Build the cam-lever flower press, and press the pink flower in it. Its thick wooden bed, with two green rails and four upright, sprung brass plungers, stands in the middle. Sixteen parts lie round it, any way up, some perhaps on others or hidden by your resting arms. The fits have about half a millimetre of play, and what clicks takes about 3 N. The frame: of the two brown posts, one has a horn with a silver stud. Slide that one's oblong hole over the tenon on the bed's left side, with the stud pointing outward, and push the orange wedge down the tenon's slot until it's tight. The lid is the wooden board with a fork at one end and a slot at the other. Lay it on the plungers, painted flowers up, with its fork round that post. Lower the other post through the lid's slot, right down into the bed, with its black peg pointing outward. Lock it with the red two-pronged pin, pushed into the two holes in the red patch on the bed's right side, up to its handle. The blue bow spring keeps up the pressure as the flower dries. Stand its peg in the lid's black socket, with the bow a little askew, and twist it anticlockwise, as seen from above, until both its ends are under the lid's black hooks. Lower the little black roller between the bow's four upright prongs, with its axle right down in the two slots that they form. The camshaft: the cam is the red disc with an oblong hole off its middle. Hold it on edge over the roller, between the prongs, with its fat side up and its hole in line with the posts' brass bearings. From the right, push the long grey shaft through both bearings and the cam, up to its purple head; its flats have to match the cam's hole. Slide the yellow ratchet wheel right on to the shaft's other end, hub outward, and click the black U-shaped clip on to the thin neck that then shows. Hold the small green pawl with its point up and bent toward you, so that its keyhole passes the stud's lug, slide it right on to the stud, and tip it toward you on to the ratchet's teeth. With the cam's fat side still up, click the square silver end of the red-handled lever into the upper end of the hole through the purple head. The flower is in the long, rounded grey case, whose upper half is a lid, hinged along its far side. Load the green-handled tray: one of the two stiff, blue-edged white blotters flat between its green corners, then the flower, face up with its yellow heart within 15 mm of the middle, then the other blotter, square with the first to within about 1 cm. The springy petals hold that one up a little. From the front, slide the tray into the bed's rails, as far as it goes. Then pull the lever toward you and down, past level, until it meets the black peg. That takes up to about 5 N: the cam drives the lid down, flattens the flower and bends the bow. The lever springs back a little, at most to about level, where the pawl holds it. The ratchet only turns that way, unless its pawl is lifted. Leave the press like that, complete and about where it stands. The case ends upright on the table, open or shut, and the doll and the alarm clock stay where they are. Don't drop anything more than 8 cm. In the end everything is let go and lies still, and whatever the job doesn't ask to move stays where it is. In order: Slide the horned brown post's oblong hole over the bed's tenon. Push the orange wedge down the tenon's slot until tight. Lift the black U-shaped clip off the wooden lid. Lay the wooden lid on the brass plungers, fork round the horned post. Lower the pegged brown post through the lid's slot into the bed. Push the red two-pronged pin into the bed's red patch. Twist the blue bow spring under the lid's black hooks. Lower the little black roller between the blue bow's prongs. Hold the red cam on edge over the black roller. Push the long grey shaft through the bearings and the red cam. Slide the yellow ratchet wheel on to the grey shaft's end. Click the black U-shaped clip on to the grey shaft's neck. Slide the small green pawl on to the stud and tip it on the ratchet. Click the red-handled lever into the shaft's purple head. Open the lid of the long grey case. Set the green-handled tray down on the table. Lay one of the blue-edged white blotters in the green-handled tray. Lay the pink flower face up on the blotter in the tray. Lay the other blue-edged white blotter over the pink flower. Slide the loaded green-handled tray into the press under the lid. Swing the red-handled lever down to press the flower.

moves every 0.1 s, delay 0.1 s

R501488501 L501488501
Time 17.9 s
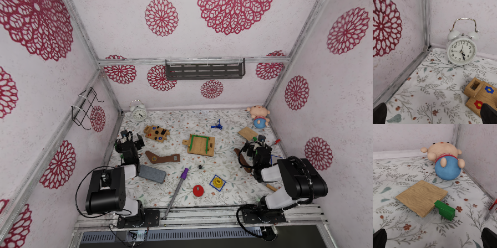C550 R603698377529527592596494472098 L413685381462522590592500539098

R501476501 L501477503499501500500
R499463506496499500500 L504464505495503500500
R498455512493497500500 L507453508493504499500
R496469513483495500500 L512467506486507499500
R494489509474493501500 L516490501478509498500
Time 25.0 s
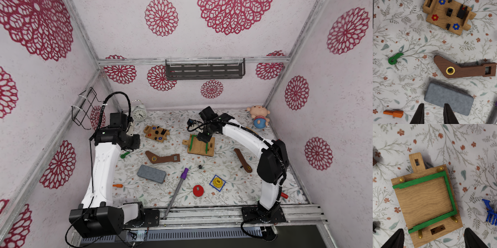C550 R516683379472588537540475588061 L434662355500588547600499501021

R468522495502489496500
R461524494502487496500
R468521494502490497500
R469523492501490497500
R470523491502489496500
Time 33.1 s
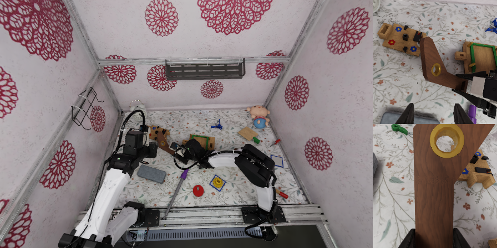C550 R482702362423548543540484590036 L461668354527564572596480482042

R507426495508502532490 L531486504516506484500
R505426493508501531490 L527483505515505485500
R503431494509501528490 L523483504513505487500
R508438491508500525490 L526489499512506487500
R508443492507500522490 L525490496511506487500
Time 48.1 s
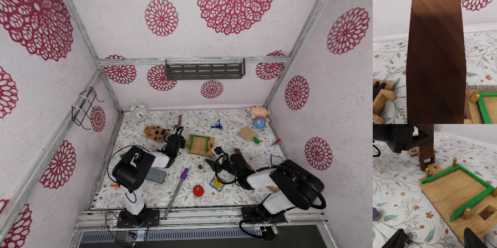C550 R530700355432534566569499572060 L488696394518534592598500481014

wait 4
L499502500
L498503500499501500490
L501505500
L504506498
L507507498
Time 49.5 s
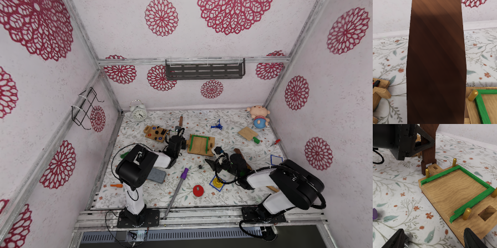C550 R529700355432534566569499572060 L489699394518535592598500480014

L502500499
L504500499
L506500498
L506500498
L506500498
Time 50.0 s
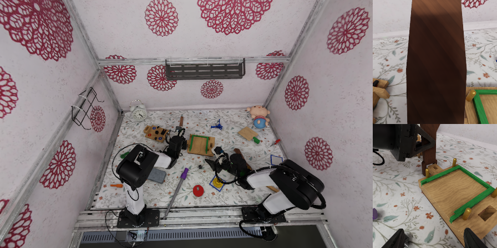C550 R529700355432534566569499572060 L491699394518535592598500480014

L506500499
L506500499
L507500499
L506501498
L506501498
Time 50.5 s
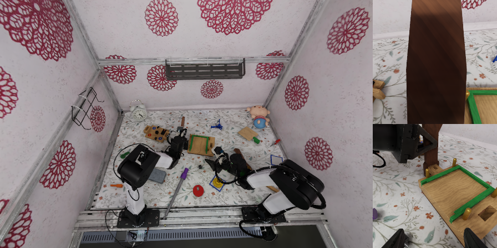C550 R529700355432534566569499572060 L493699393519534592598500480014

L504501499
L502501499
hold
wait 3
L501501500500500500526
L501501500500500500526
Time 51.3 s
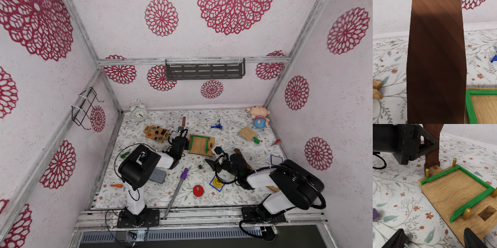C550 R529700355432534566569499572060 L494699393518534592598500481019

L500501499500500500520
L499505498
L498507497
L499507497
L497505490
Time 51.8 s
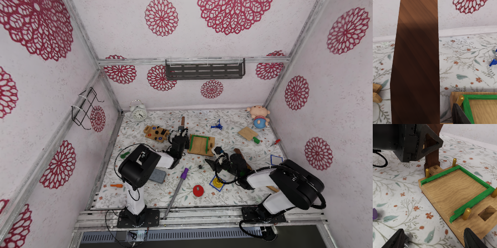C550 R529700355432534566569499572060 L494697394519532593598499481039

L495502482
L493497473
L492486469
L492479472
L492482474
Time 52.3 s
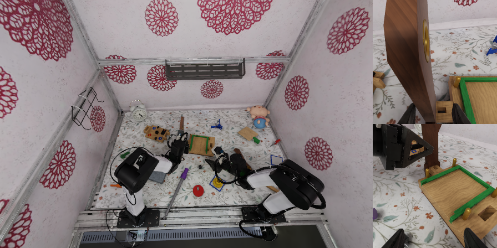C550 R529700355432534566569499572060 L493696385520533592598499479039

L492492483
L493499490
L480502498497499502500
L468503502497499502500
L457503503497501501500
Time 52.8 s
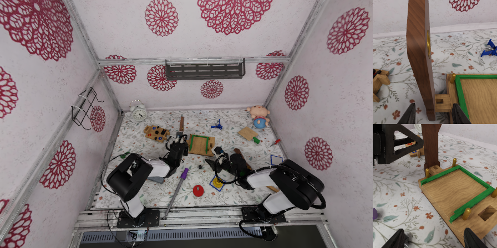C550 R529700355432534566569499572060 L489695381518534592598499481039

L453503504497503501500
L457503502497506501500
L464506504495512499462
L469511505492517498462
L479512503492517498484
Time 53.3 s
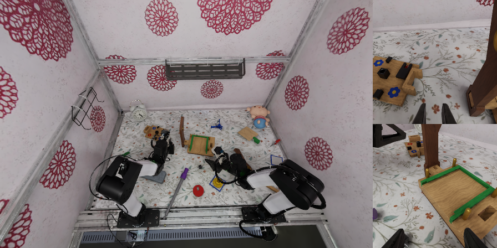C550 R529700355432534566569499572060 L468697386518539590598496482000

L498517504489521495500
L514519508488524492500
L526520512486525489500
L530520511485524487500
L539517505485523485500
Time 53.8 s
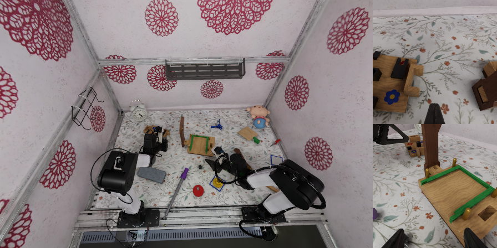C550 R529700355432534566569499572060 L468704392540548578592482464000

L542514500486521485500
L537511496488517487500
L532509494489514489500
L530507494491511491500
L526506494492509492500
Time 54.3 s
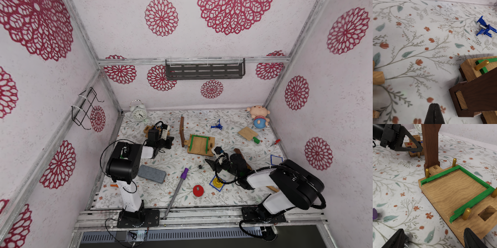C550 R529700355432534566569499572060 L480708394559550564581465452000

L521505495493508493500
L515504496495506494500
L512503496496505496500
L512502495497504497500
L514501496498504497500
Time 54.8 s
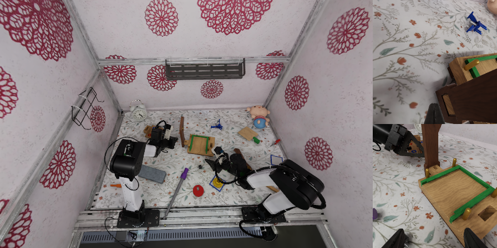C550 R529700355432534566569499572060 L485710393564550559577459451000

L514502496498504497500
L512502498498503498500
L508500499499503498500
L505497500500502498500
L503497500
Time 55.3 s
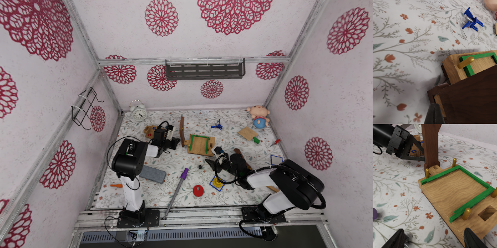C550 R529700355432534566569499572060 L488711392565550557576457451000

L503498500
L503498500
L503498500
L503498500
L502499500
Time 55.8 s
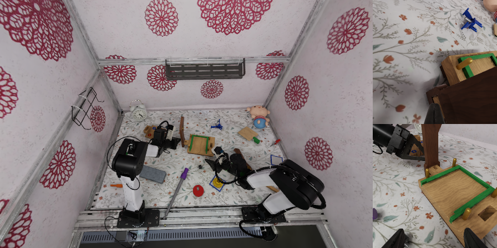C550 R529700355432534566569499572060 L489711392566550556575456450000

hold
hold
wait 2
L503500499
L505500499
L506500499
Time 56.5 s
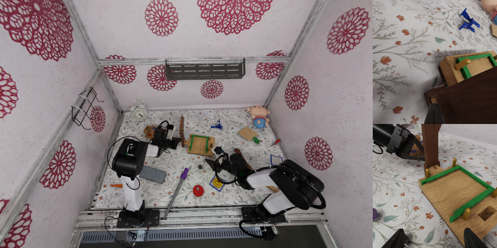C550 R529700355432534566569499572060 L490711392567549555574456449000

L506500499
L506500499500500500500
L505501500
L506501499
L508501498
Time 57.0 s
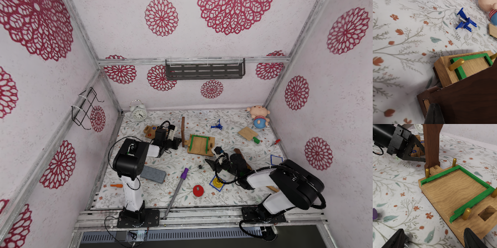C550 R529700355432534566569499572060 L492711392568549555573455449000

L508500498
L509501498
L510501497
L508501498
L508501498
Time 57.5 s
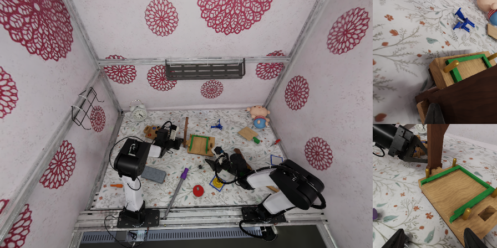C550 R529700355432534566569499572060 L494711391568549555574456449000

L511501497
L511501496
L514500495500502500500
L516500494500503499500
L512500495
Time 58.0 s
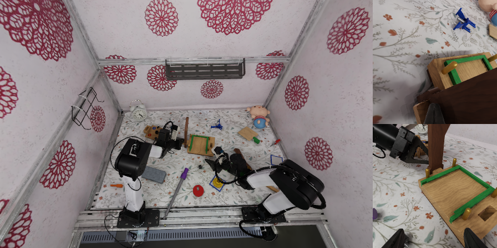C550 R529700355432534566569499572060 L497710391568549555574456449000

L509500496500502499500
L509500495499502499500
L509500495
L508500495
L508500495
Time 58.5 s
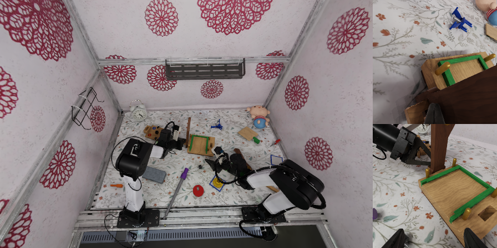C550 R529700355432534566569499572060 L498710391568548555573455449000

L508500495
L508500495
L508500495
L508500496
L508500495500503500500
L508500495500503500500
L505500497
L502500498500502500500
L500500499500501500500
L499500500
L496500501
L494500502500500500500
L494501500
L494502498
L497501497
L500501496500501500500
L502501495
L503501495500502500500
L505500494
L507500492500503499500
L507500492500503499500
L507500492500503499500
L507500492500503499500
L507500492500503499500
L507500493500503499500
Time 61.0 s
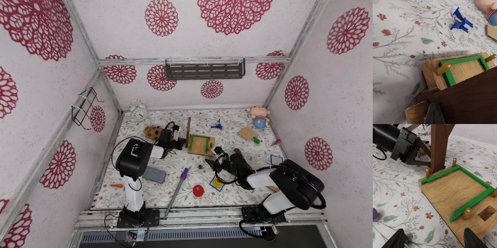C550 R529700355432534566569499572060 L498711391567549556574456449000

L507500493500504499500
L507500493499504499500
L507500493499503499500
L504500494
L502500496500502500500
L499500498500501500500
L497500499
L496501501
L494501503500500500500
L493501504
L496501503
L499501502499501500500
L502501501
L502501501
L504500500500502500500
L507500499500503499500
L508499498500504499500
L508499498500503499500
L508499498499503499500
L508499498500503499500
L508499498500503499500
L508499498500503499500
L508499498500503499500
L508499498499503499500
L508500498499503499500
L505500499
L502500500500502500500
L499500501500501500500
L498500501
L495501502
L492501502499500500500
L492501502
L495501501
L498501499499501500500
L500501498
L502501498500502500500
L505500497
L507500495500503499500
L507500495499503499500
L507500495499503499500
L507500495499503499500
L507500495500503499500
L507500495500503499500
L507500496499503499500
L507500495499503499500
L507500495500503499500
L507500495500503499500
L502500498500502500500
L498500500
L496500501500501500500
L494501502
L491501504500500500500
L490501504
L490503507
L489504510
L489504511
L489503510
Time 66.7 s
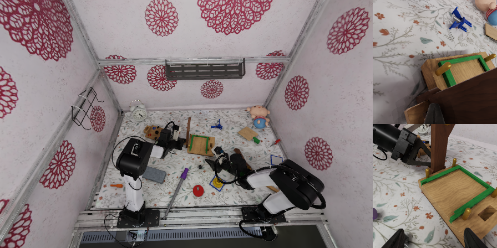C550 R529700355432534566569499572060 L498711391569548554572454448000

L489501508
L488501508500498502500
L488501508500498502500
L489501507500498502500
L490503505500497502500
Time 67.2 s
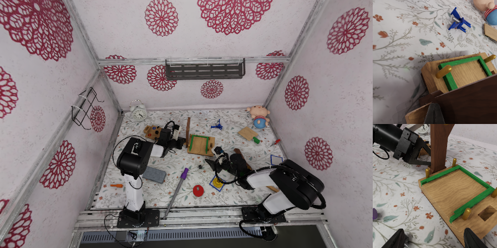C550 R529700355432534566569499572060 L497710393570547554572455447000

L493505502499498502500
L496504500
L497503500
L498502501
L498501501
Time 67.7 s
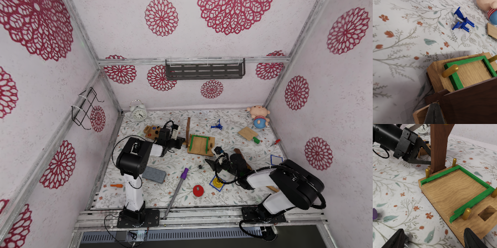C550 R529700355432534566569499572060 L496712393569549554573456448000

L498500501
hold
hold
hold
hold
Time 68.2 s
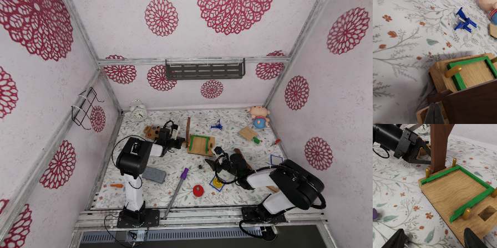C550 R529700355432534566569499572060 L495712393568549555574456449000

hold
L503500498
L506500497
L509499496
L509499496500501499500
L511499495
L513499495
L511499496
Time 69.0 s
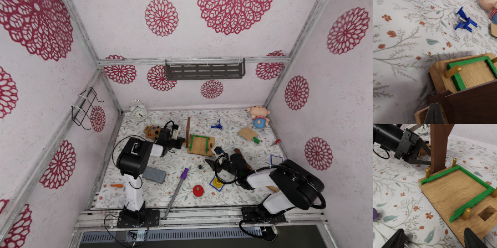C550 R529700355432534566569499572060 L497712393567549555574457449000

L512498495500502498500
L511497495500502498500
L510497496
L509497497
L507497498
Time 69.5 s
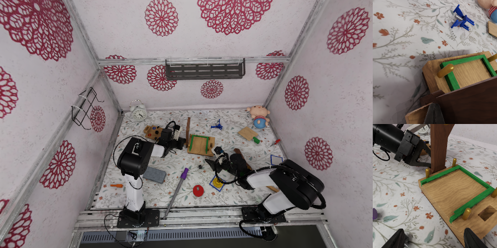C550 R529700355432534566569499572060 L498712392568550554573457448000

L507497497
L508497498
L507497498
L507497498
L507497497
L507497498
L507497497
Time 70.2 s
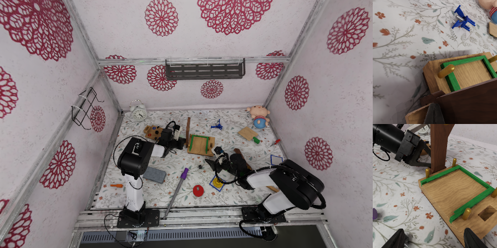C550 R529700355432534566569499572060 L498712392567550555574456449000

L506497497501503498500
L506497497501503498500
L506497497501503499500
L506497497501503499500
L493493501501501499500
L481490505501499499500
L470487505498495500540
L460484504496491501540
L456486498491486503532
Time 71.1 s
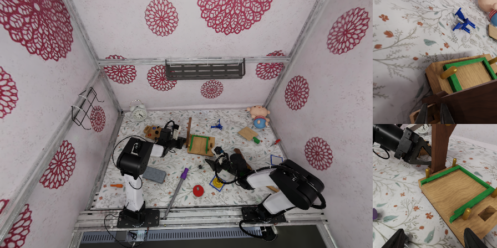C550 R529700355432534566569499572060 L494709394566548557575455451039

L456495491487481505508
L450501487484476506500
L444506487482472508500
L439507486482469508500
L436507485482468509500
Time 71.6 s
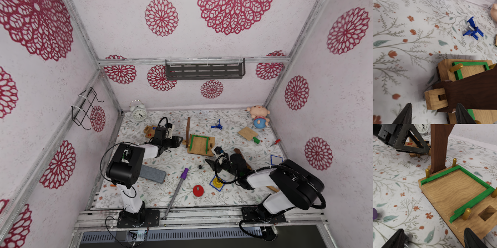C550 R529700355432534566569499572060 L485704389555557561582452470046

L434508480483468509500
L434509477483467509500
L433509473484467510500
L433509470484467510500
L432509467485467511500
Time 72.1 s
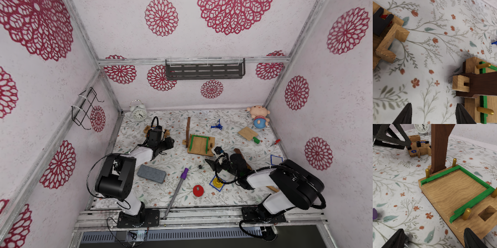C550 R529700355432534566569499572060 L471703382534568565589454503046

L432509464485467511500
L443510471488473510500
L444510468488474510500
L442509465488473511500
L446508467489476510500
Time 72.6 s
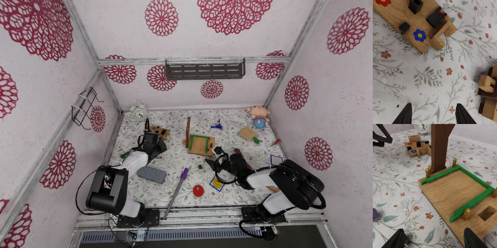C550 R529700355432534566569499572060 L458704373513576564587460530046

L445505465490475511500
L444506461490474512500
L447507462490476511500
L445506459491475512500
L444505456491474513500
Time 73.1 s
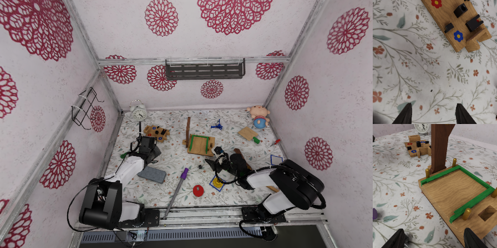C550 R529700355432534566569499572060 L447703365496579561581466549046

L448506457491475513500
L447504455491475513500
L445503452491474514500
L447503453491475514500
L447502450491475515500
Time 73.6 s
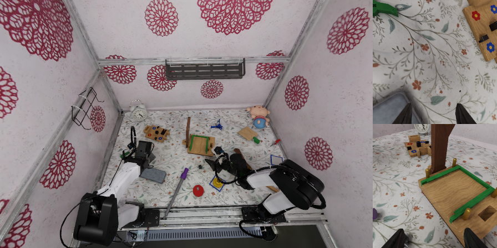C550 R529700355432534566569499572060 L436702354478580556570473566046

L447503447491474515500
L451504450491476515500
L450504447491474516500
L450505446491472517500
L456504453491476515500
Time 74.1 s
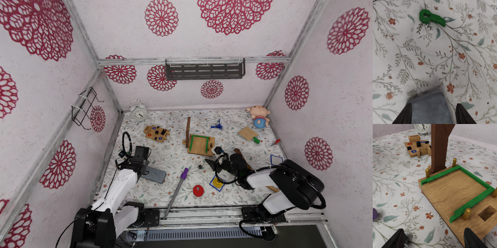C550 R529700355432534566569499572060 L426702342460579547556481581046

L457504453491476517500
L458504454492474518500
L463504458492478516500
L464505459492478518500
L465504462492478518500
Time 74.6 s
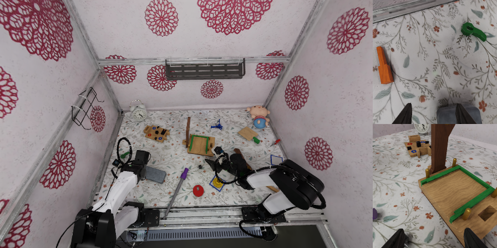C550 R529700355432534566569499572060 L419705334445576534538487591046

L466503464492479518500
L469502467493481518500
L472500469495482518500
L473500471494484518500
L475499473494485518500
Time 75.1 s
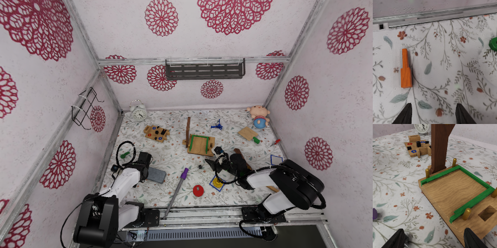C550 R529700355432534566569499572060 L414709329433571521522492597046

L477495476495489516500
L479494478496491516500
L479494479496491516500
L479496478494491516500
L480496479494491516500
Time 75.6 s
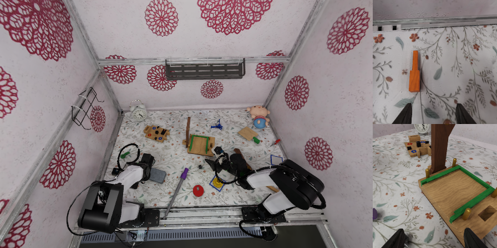C550 R529700355432534566569499572060 L412712327426566514513493599046

L481492480494493514500
L482489481495495513500
L483487482494497512500
L483487482493497511500
L484488482493498511500
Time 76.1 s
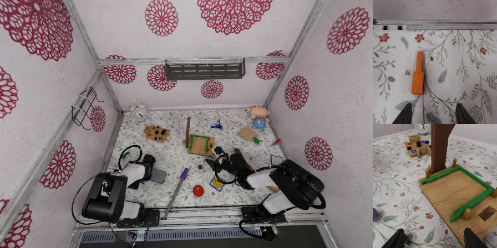C550 R529700355432534566569499572060 L411713327424563512509492599046

L485488482492498510500
L488490484493499508500
L491492488494499506500
L495495492496500504500
L497498495497500502500
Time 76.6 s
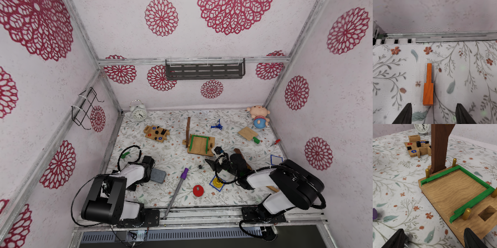C550 R529700355432534566569499572060 L408710323418557508508497600046

L499500498
hold
hold
hold
L499506501
L497510500
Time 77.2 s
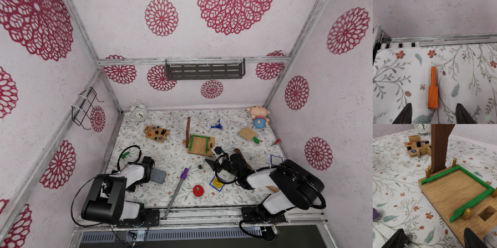C550 R529700355432534566569499572060 L407710322418557507508499600046

L496513501
L498510503
L499509506
L498509506501501500500
L497510504
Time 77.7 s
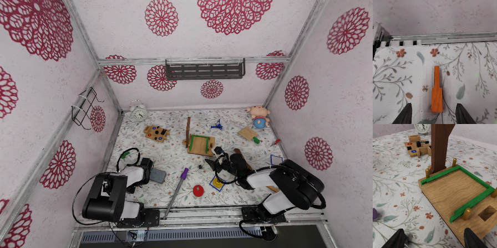C550 R529700355432534566569499572060 L406714321418557506507499600046

L497510504
L498509505
L499506506
L499504506
L500502505
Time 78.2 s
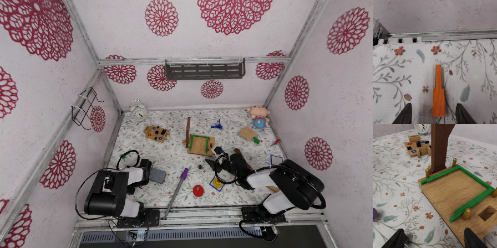C550 R529700355432534566569499572061 L405716321418557506507500600046

L500502504
L500501503
L500501503
L500501502
hold
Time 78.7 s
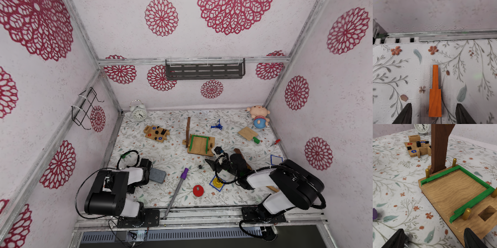C550 R529700355432534566569499572061 L405716322418557507508499600046

hold
hold
hold
L498503500
L496505501
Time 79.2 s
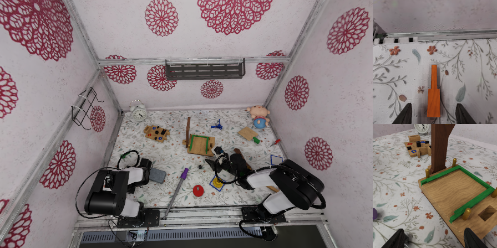C550 R529700355432534566569499572061 L405717322418557507508499600046

L495506501
L495506503
L495506504
L494506504
L496504505
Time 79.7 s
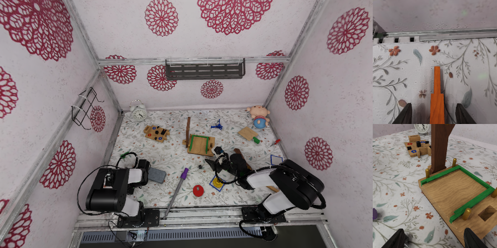C550 R529700355432534566569499572061 L402720321418557506507500600046

L498502505
L500500505
L500500503
hold
hold
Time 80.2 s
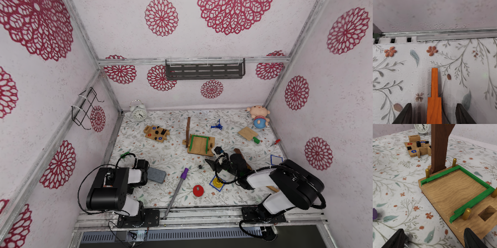C550 R529700355432534566569499572061 L402720322418557507508500600046

hold
hold
hold
L501500500499500500460
L501500500499500500460
